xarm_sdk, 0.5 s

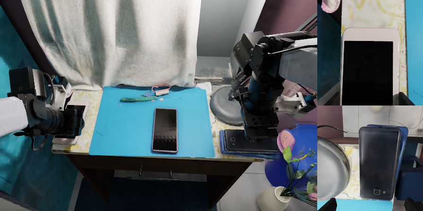R 350 -174 97, 5 -16 -99, -100 -4 -5, 84. L 360 314 39, 45 -1 -89, 0 -100 1, 70. Camera 46 38 581, 59 4 -81, 6 -100 -1
right.set_servo_cartesian([350.3, -174.1, 97.0, -177.1, -9.3, -88.2])
right.set_gripper_position(753)
left.set_servo_cartesian([359.9, 313.6, 39.3, 179.2, -27.0, 0.5])
left.set_gripper_position(626)

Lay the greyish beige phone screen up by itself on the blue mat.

right.set_servo_cartesian([343.4, -176.2, 94.1, -179.0, -9.9, -88.5])
right.set_gripper_position(760)
left.set_servo_cartesian([362.7, 314.3, 44.2, 179.5, -27.9, 0.3])
left.set_gripper_position(525)
